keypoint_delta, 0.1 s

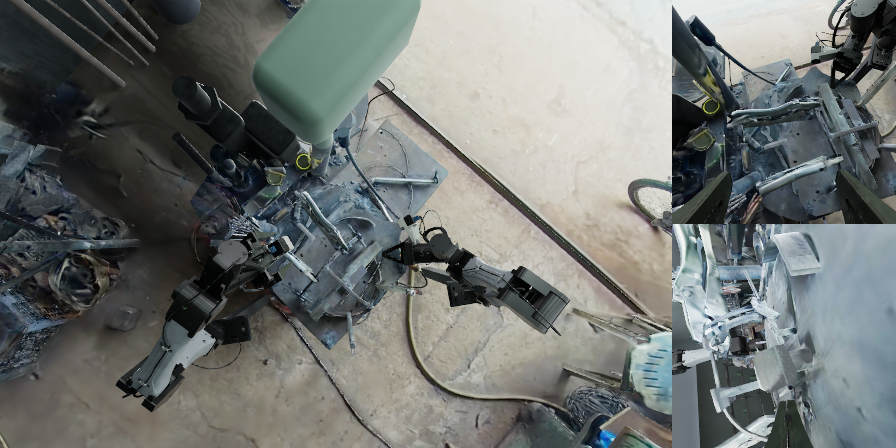R 143 1190 -29, -94 34 -3, 34 94 -1, 3. L -137 930 -14, 61 71 35, 51 0 -86, 78. Camera 2073, -1 100 5, 100 1 0

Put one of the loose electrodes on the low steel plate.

R518497512498494507494486504 L500500500498500504502500496
